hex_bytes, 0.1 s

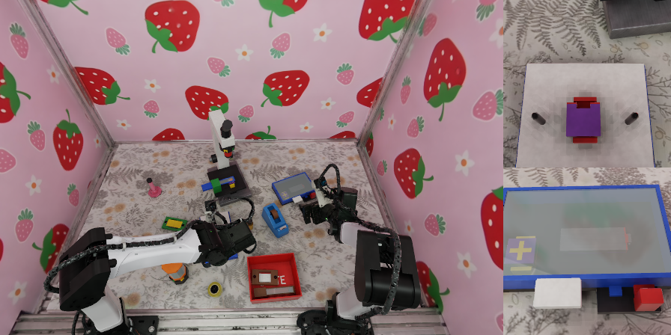R 215 813 517, -31 58 75, 93 1 38, 94. L -116 775 388, -16 71 69, 98 0 22, 42. Camera 884, 0 77 64, 100 1 0

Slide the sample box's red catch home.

8047F68438008008000008008008008008008008D8
